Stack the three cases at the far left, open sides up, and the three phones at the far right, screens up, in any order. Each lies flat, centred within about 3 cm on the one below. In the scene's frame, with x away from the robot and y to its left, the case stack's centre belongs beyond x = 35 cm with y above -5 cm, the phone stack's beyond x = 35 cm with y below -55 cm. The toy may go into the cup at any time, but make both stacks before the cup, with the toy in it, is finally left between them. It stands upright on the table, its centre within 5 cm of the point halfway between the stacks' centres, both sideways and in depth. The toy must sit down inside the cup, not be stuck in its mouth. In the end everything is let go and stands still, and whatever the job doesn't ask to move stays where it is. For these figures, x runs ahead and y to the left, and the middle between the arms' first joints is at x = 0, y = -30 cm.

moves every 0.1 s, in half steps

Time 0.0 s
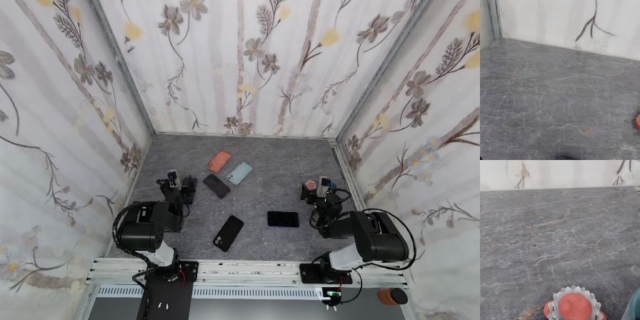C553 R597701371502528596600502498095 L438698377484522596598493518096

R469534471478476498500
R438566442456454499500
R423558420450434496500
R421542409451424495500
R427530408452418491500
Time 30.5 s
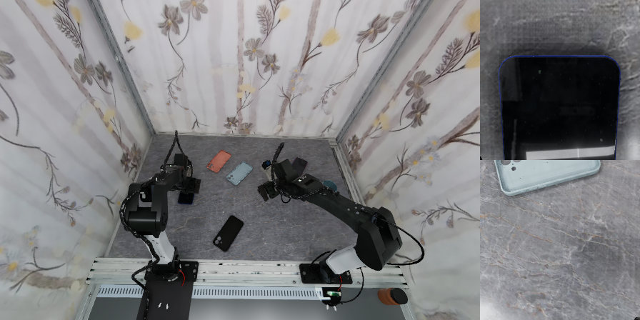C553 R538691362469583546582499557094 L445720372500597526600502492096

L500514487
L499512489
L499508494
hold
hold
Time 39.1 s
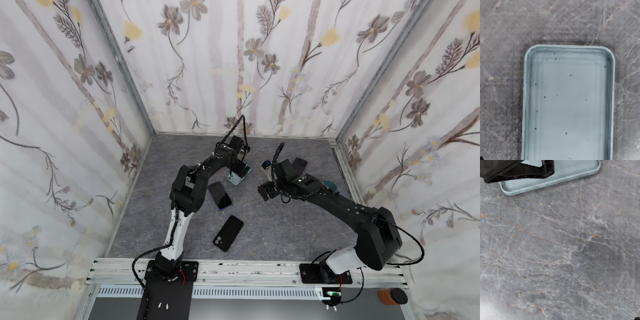C553 R538692362469583546582499557094 L509712398525591532577502436094

hold
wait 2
L506506505502502501500
L515516509503504500500
L517528511
L518540509
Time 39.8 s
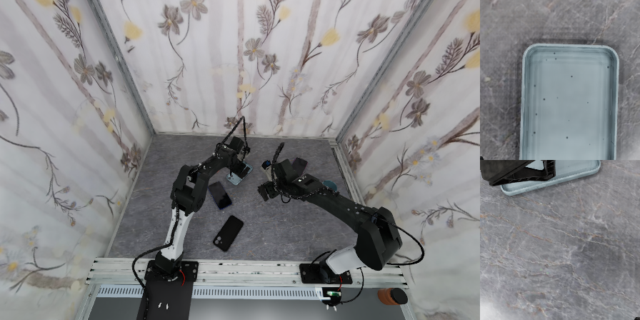C553 R538692362469584546582499557094 L509714399525591532577502436094

L514540508
L510536503502504501500
L509530502
L509526502
L507518501
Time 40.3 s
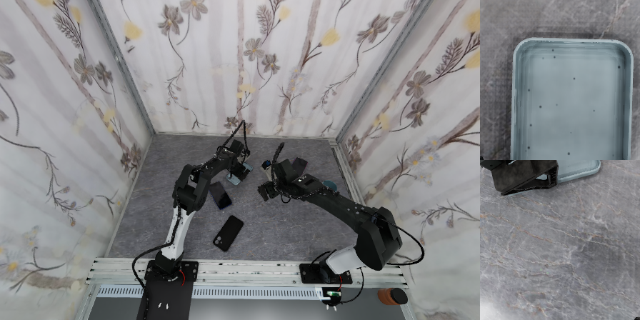C553 R538692362469584546582499557094 L509719399525592532577501436094

L507514501
L509510502
L509508502
L507508501
L507508501
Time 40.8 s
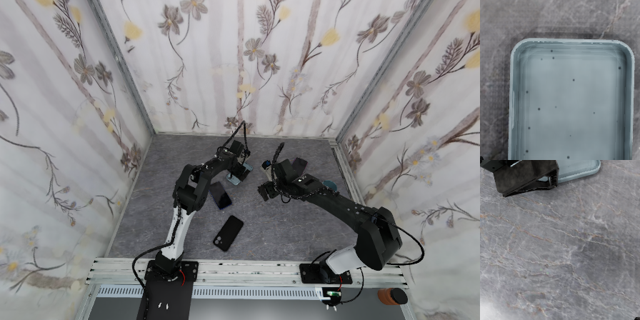C553 R538692362469584546582499557094 L509720399525591532576502436094

L506508499
L504504501
hold
hold
hold
hold
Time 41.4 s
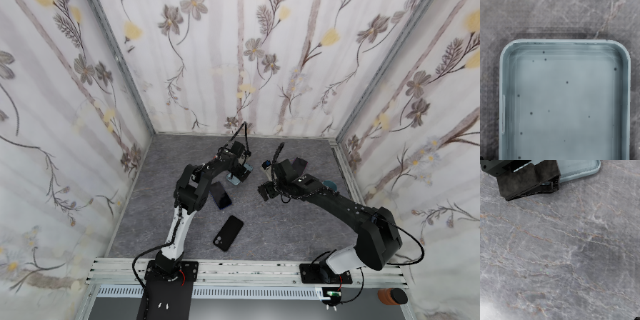C553 R538692362469584546582499557094 L510721399525591532576502435094

L499498502500500500474
L499498502500500500474
L496500495496500502486
L494502488493500502494
L495478496496496502494
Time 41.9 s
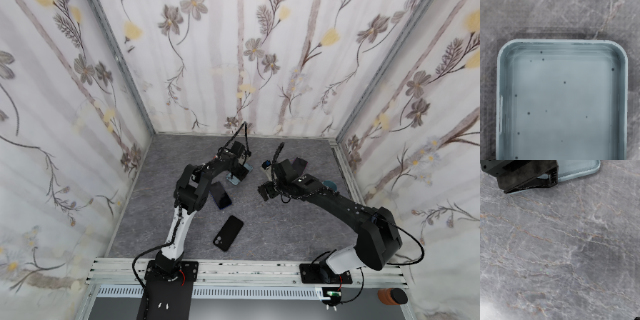C553 R538692362469584546582499557094 L510721398525591532576502434076

L495452504497492500494
L462426501501474498504
L430408496506458495500
L378416474505438496500
L342416469508424496500
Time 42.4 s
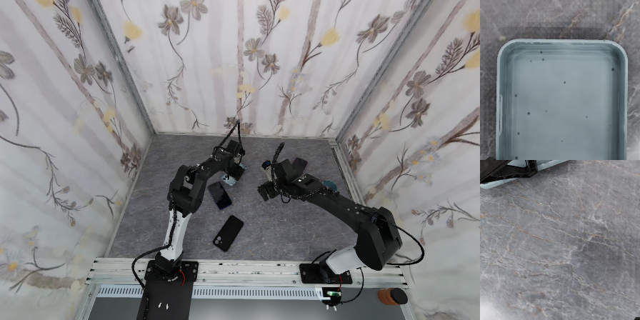C553 R538692362469584546582499557094 L500716394517593532586502449076

L328426471511414496500
L331444473512412494500
L342464472512416494500
L349474469511420496500
L367478476512432497500
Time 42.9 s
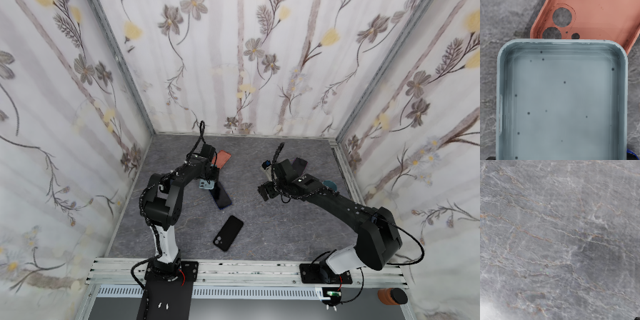C553 R538692362469584546582499557094 L467713386498593536600503497076

L384480484514442498500
L409486490514456498500
L426494494514464498500
L452502496513474500500
L471506498511482499500
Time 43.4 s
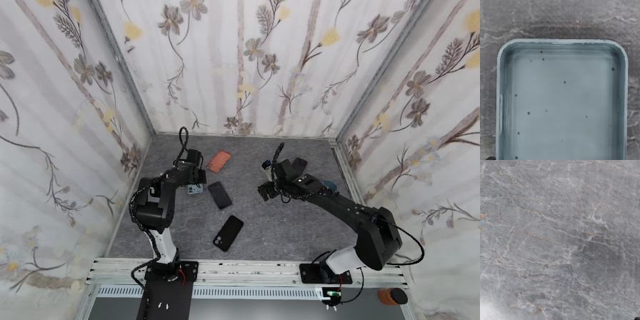C553 R538692362469584546582499557094 L451718383489593536598504520076

L485504503511488499500
L489504507510492500500
L489506504507492501500
L488510499504492501500
L488510496502492501500
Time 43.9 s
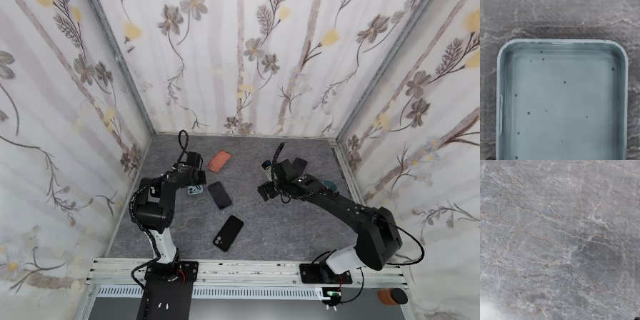C553 R538692362469584546582499557094 L451719383489591539597502522076

L489508494500494500500
L490504497
L490502497
L491502495
L489502494
L491502495
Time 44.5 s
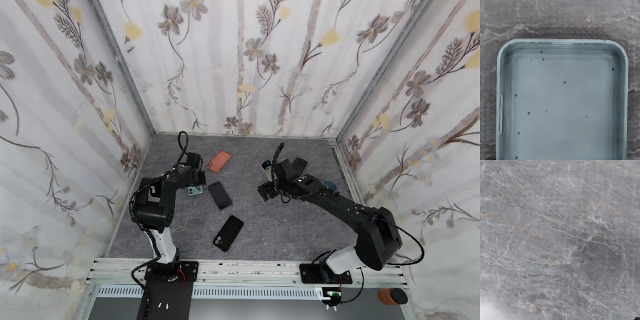C553 R538692362470584546582499557094 L450720383489592539597502523076

L492500497
L497496500
hold
hold
hold
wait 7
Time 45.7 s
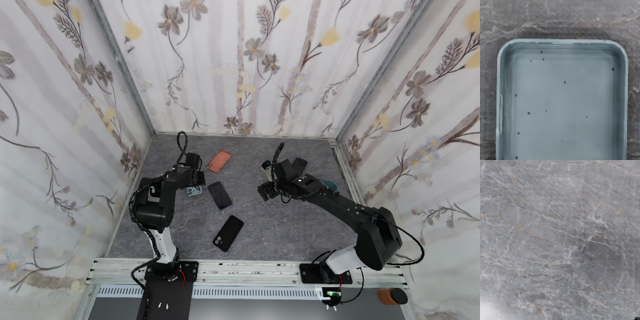C553 R538692362470584546582499557094 L449721383488592538597502525076

L499496494497500500520
L498496486494500501520
L499478472492498501514
L501458460492498501500
R502500501500502500500 L506420444
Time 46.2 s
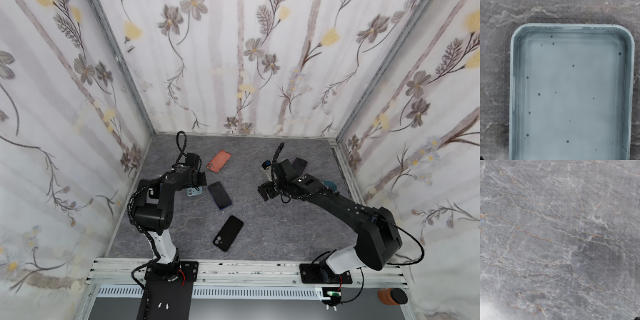C553 R538692362470584546582499557094 L449718379487593535597504526094

R504500501500506500500 L511394433499498502500
R482508501497508498500 L515394398
R457514500492510497500 L516410368493496502500
R408522497489510494500 L511434342488494503500
R373518501488508493500 L507450334485492503500
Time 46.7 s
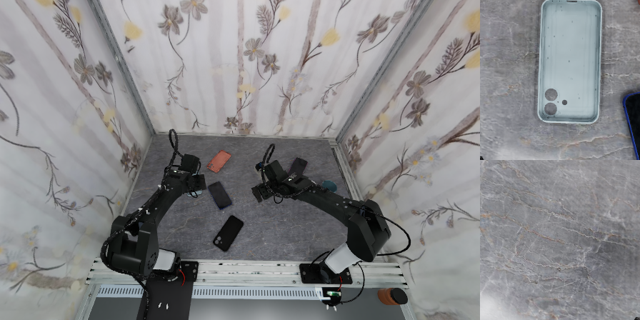C553 R533696361474587543584498555094 L452697364487591540597502526094

R351514503489510491500 L508458339488492503500
R351516503487512490500 L507462346490494503500
R354520506489514491500 L509476371494496501500
R358524507489514491500 L509490391497500500500
R373530511492512494500 L502522418492498504500
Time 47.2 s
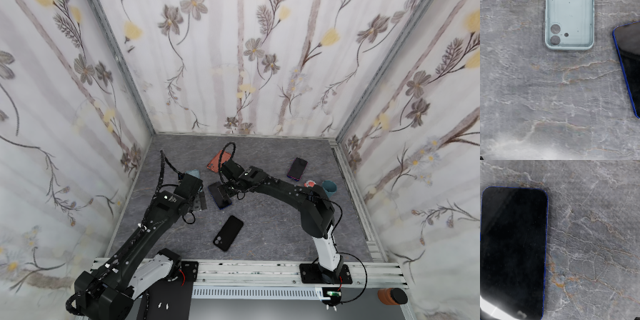C553 R494702364478590537584499555094 L457687337491589544597498524094

R387532512494510498500 L495544441488498506500
R435540503495508496500 L491540465487496507500
R472544496495506494500 L491526483491496505500
R499528492496506492500 L495508494496498505500
R502510497498504496500 L496506495
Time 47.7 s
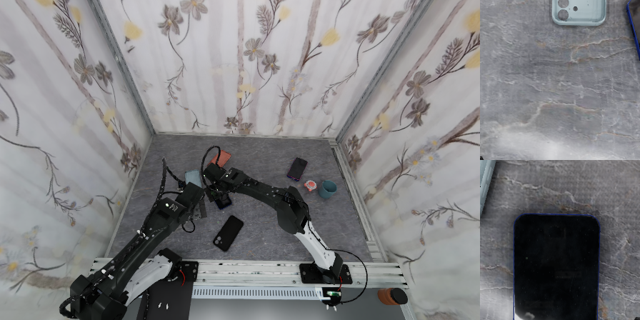C553 R483711365481592534585498553094 L457691331489591541597501525094

R497494500 L496506495
R494488501 L496506495
R496490499 L496506495
R497492500 L496506495
R498496499 L498506496
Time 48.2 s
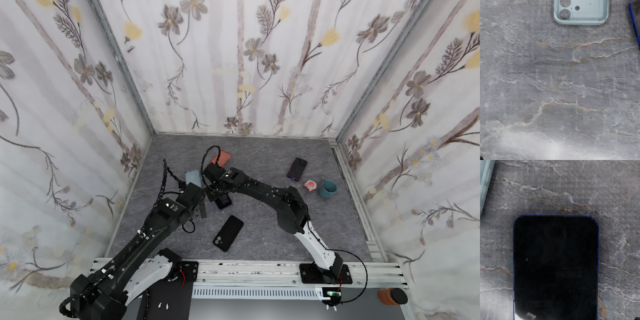C553 R483711365481592534586498552094 L457691331488591540597502525094

R498496499 L498504496
hold
hold
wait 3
R497514500502500501500
R494526501503502502500
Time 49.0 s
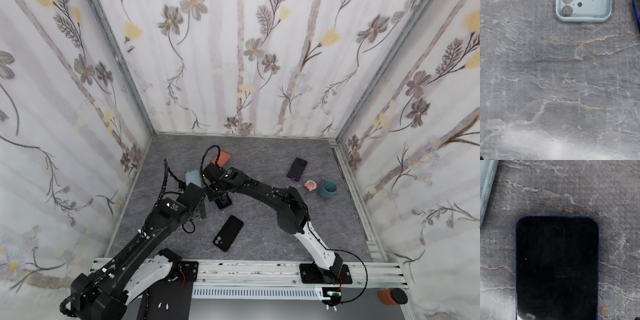C553 R482710365481592535586498551094 L456692331487591539597503525094

R496540499
R499552494
R501548496
R500540500502500501500
R499530502
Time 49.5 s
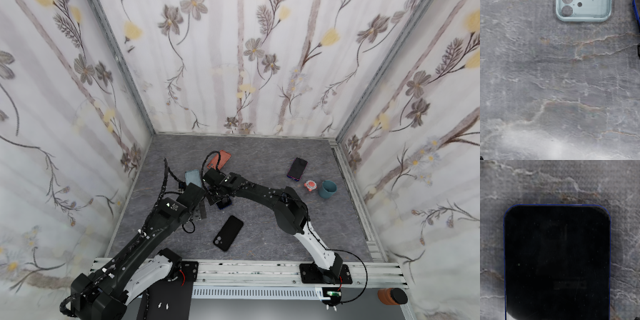C553 R483717364482592535586497551094 L456692331487591539597503525094

R499526502500500500500
R501524498
R501520498
R501512498
R500506500
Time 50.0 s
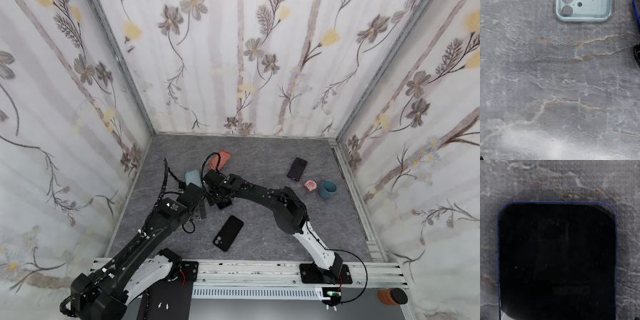C553 R483720364482592535586497551094 L456692331487591539597503525094

R500506500
R500506500
R500506500
R503506500
R504506498
R504504498
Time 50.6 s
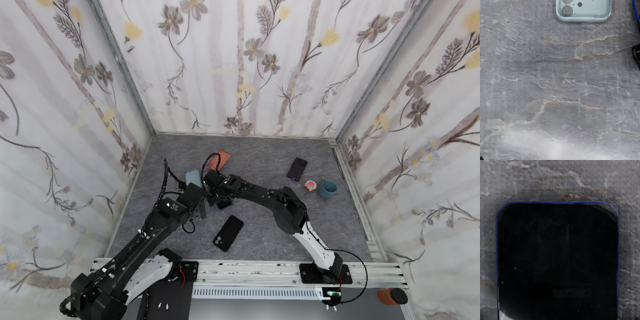C553 R483720364482592535586497551094 L456692331487591539597503525094

hold
hold
hold
hold
R504500498500500500470
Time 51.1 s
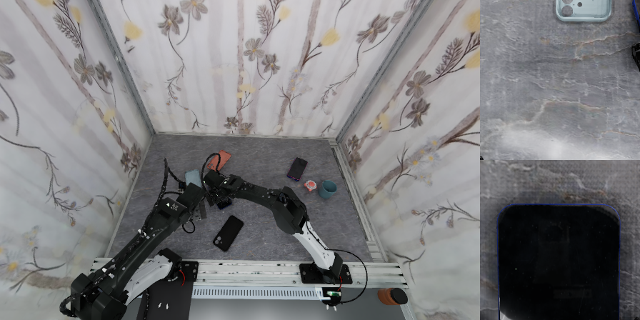C553 R482720364481592536586498551087 L456692331487591539597503525095

R504500498500500500470
R512502494496500495484
R520504490495500491494
R517480491496500492494
R517456491496502492494
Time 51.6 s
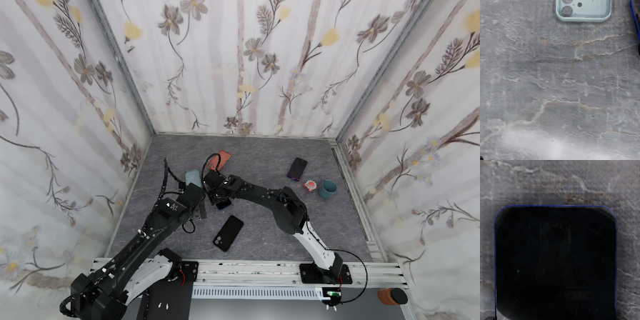C553 R482721364480591536586499551071 L456692331487591539597503525095

R538422509498508496504
R552388528502516504490
R590382554505528509490
R624380575509538512504
R652398585510546513500
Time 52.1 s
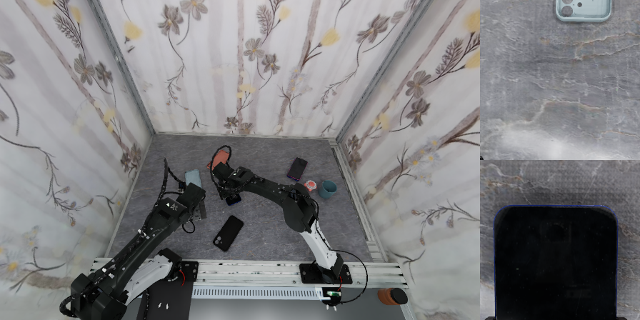C553 R499712368490594534592495540071 L456692331487591539597503525095

R658420584510550510500
R651440579511550509500
R640446578511550509490
R640444578514552508490
R640440580515554509504
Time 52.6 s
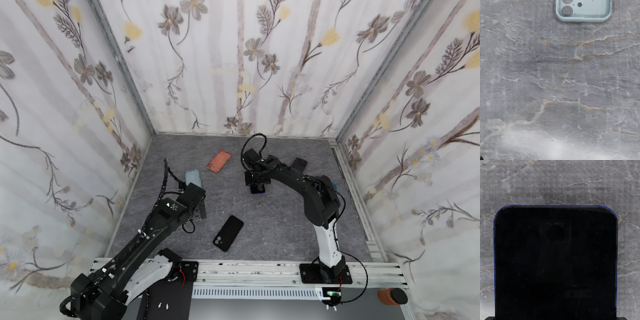C553 R532709381504594533600494507071 L456692331487591539597503525095

R646438580517554508500
R648438579515554507490
R649442575515550504490
R651442573513548503504
R646442580515546504500
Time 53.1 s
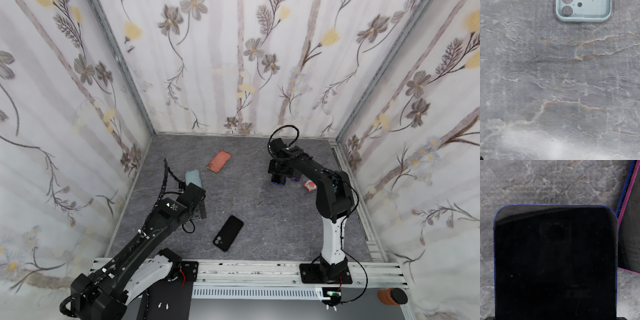C553 R563707394515594531596493473071 L456692331487591539597503525095

R642444587518542503500
R626464585518536503500
R617492575513532500500
R582518551506522499500
R552526538506514499500
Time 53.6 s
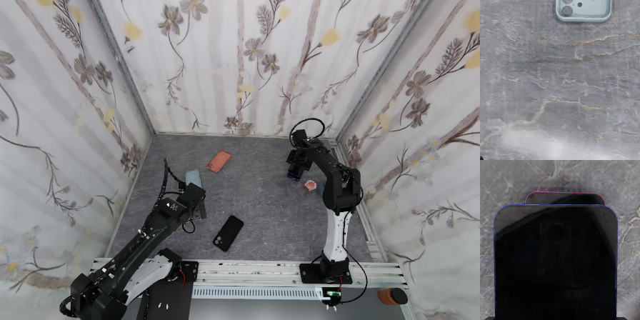C553 R587707405522593530588495452071 L456692331487591539597503525095

R525508530507508501500
R508492529512504501490
R503486525512504501504
R502486524510502500500
R502484527512502501500
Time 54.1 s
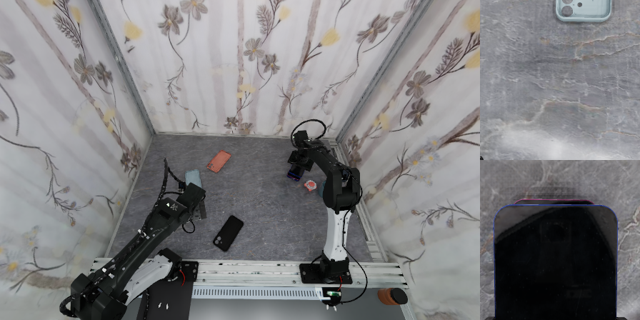C553 R589708406522593530587495451071 L456692331487591539597503525095

R501482531514502501490
R501500528513502500490
R500516523510502500504
R502530517507502501500
R504538508
